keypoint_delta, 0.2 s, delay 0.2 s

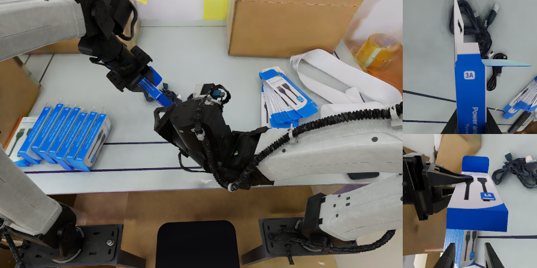R -78 400 313, -58 35 74, 54 84 3, 32. L -132 420 424, 34 91 22, 68 -40 61, 22. Camera 554, 2 83 55, 100 -2 0

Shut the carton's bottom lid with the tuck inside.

R504504500526490521519484519 L500500500495502498502499503
